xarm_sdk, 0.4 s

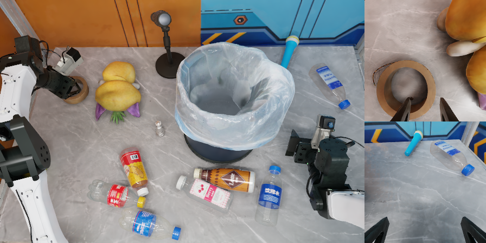R 377 -320 67, 89 -12 -45, -13 -99 0, 93. L 555 403 64, 39 -23 -89, -56 -83 -2, 37. Camera -4 -5 854, 48 6 -88, 2 -100 -5
right.set_servo_cartesian([377.3, -320.5, 67.0, 179.7, -63.4, -7.3])
right.set_gripper_position(850)
left.set_servo_cartesian([554.7, 402.6, 64.1, -178.5, -26.7, -34.5])
left.set_gripper_position(335)

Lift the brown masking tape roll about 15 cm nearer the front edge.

right.set_servo_cartesian([377.4, -320.5, 67.1, 179.7, -63.4, -7.4])
left.set_servo_cartesian([558.7, 394.0, 24.7, -180.9, -25.5, -34.1])
left.set_gripper_position(338)
